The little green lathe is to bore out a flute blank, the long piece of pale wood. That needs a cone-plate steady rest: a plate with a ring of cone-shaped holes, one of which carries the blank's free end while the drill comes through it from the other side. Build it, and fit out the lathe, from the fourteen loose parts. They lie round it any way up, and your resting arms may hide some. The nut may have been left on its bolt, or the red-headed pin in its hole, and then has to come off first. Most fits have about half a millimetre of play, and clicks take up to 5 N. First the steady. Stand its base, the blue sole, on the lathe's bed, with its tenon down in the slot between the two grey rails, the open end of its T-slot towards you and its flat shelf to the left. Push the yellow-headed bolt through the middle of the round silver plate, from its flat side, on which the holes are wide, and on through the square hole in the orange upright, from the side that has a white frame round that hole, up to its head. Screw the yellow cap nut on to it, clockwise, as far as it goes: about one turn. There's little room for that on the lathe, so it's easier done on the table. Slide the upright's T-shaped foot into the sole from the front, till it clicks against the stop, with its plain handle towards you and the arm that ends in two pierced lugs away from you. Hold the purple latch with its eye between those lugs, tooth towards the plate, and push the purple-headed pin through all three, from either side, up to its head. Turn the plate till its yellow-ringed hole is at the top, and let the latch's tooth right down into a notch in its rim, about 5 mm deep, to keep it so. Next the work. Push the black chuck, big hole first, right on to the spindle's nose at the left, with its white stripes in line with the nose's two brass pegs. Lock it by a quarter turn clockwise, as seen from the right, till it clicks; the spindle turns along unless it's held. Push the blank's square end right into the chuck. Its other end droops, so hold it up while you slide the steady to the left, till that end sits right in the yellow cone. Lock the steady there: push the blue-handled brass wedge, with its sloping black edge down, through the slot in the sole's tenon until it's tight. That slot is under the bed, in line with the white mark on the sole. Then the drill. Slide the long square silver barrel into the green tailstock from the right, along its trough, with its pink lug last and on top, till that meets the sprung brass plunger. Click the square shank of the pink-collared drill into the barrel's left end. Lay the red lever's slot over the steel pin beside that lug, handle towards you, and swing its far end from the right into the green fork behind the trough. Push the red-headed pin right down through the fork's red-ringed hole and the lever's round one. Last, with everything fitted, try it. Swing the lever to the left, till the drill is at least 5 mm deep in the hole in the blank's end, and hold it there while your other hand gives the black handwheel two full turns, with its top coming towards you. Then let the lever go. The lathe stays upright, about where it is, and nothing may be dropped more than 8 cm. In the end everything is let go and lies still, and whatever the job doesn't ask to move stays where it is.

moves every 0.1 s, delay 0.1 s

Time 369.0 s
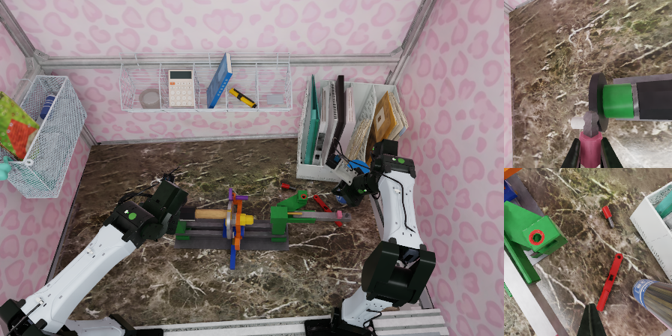C555 R564697363453583529562507578000 L437691343476580555593535490018

R524488491502520517500 L538482499507523508490
R526494484500520516500 L541483501507524507490
R527500479499520515500 L542484501508524507490
R524510475497518513500 L540484502508522506490
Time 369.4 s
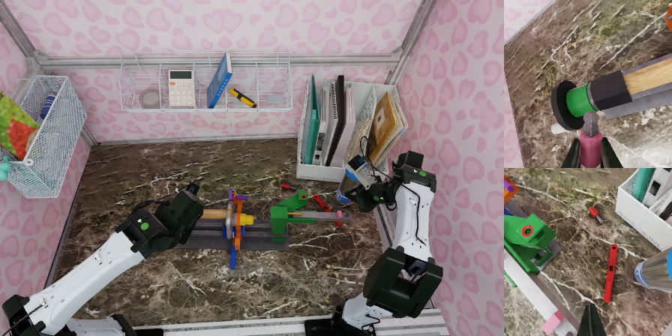C555 R573696358449577539576518563000 L449690340485578561584543466018

R522515474496517511500 L539483502508521505490
R516515480497513509500 L532484504507516503490
R511521484497511507500 L535483503507518503490
R506527487498510506500 L540482502508520503490
